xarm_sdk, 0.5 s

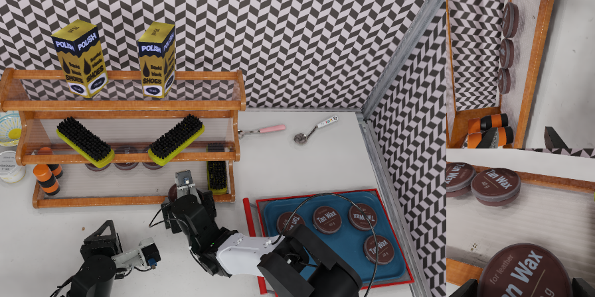R 431 -4 42, 83 22 -52, 27 -96 1, 76. L 332 154 77, 93 -5 -36, -36 -15 -92, 39. Camera 9 -3 895, 55 -11 -83, -6 -99 9
right.set_servo_cartesian([431.4, -3.9, 41.9, 178.4, -58.9, 17.0])
right.set_gripper_position(690)
left.set_servo_cartesian([332.4, 154.2, 77.3, -111.4, -9.1, -89.6])
left.set_gripper_position(357)

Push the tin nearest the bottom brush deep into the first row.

right.set_servo_cartesian([423.4, -8.2, 53.9, 179.4, -58.9, 17.0])
right.set_gripper_position(798)
left.set_servo_cartesian([332.3, 154.3, 77.3, -111.4, -9.1, -89.5])
left.set_gripper_position(366)
